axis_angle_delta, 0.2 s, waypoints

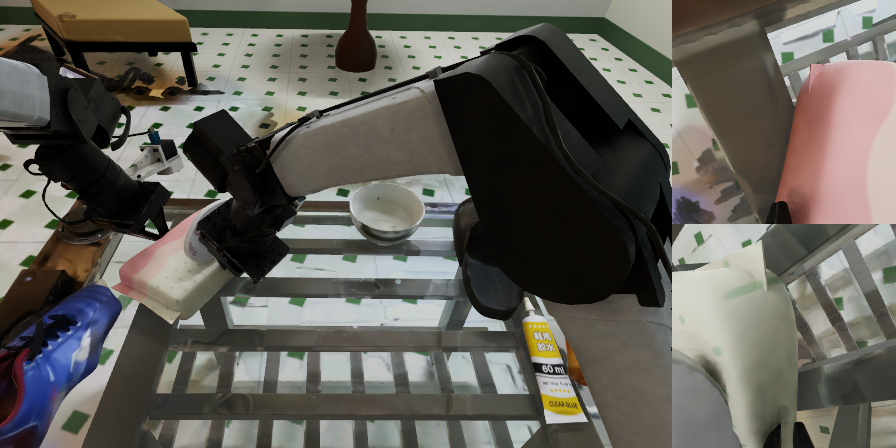R 351 116 35, 25 36 -90, -53 -73 -44, 9. L 411 226 38, 17 -32 -93, -38 -89 24, 0. Camera -34 -2 480, 72 -5 -69, -4 -100 3

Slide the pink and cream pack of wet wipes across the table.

right position: 0.3 1.1 1.0; rotation: 0.79 -0.58 0.20 2.5; gripper: 0.8
left position: -0.3 -1.0 0.7; rotation: -0.98 -0.01 -0.19 2.5; gripper: 0.0
